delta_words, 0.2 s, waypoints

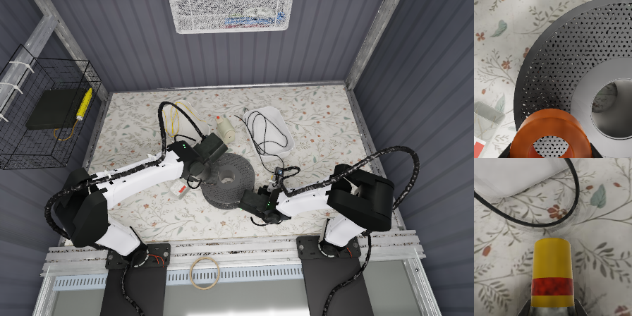R 121 851 371, 16 67 73, 97 5 -26, 28. L -111 768 388, 5 94 32, 99 0 -14, 50. Camera 871, -1 86 51, 100 1 0

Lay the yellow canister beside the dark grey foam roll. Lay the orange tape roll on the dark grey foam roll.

R right 15 down 7 near 4 tipright 3 close 28 L right 6 down 15 away 6 tipaway 2 ccw 1 close 43
